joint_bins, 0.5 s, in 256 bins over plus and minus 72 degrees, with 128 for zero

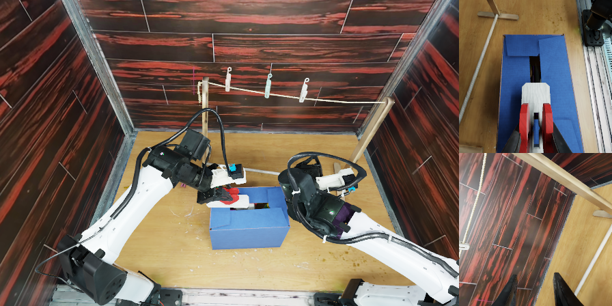R joints 52 72 63 -23 73 94, 315 -183 331, 89 -42 -17, -33 -35 -88, 40. L joints -28 84 88 -68 35 53, 243 65 274, 3 -67 -74, -100 -2 -3, 27. Camera -101 53 893, 63 2 -78, 3 -100 0

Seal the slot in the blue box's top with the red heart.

128 128 128 128 128 128 113 114 133 124 147 122 111 47
